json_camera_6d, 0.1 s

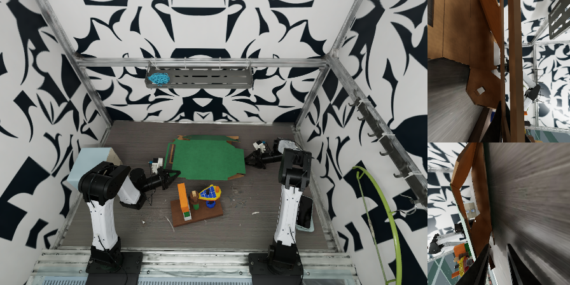R 172 100 1052, -89 21 40, 44 61 66, 27. L -167 144 944, 88 -29 38, 13 -61 -78, 2. Camera 914, 1 -62 -78
{"right": {"position": [0.172, 0.100, 1.052], "rotation": [0.106, -0.767, 0.633, 0.438, 0.608, 0.662], "gripper": 0.027}, "left": {"position": [-0.167, 0.144, 0.944], "rotation": [-0.461, -0.734, 0.499, 0.134, -0.613, -0.778], "gripper": 0.002}}

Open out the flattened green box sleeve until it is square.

{"right": {"position": [0.161, 0.066, 1.022], "rotation": [0.101, -0.804, 0.587, 0.447, 0.563, 0.695], "gripper": 0.026}, "left": {"position": [-0.169, 0.138, 0.947], "rotation": [-0.483, -0.728, 0.486, 0.131, -0.609, -0.782], "gripper": 0.000}}
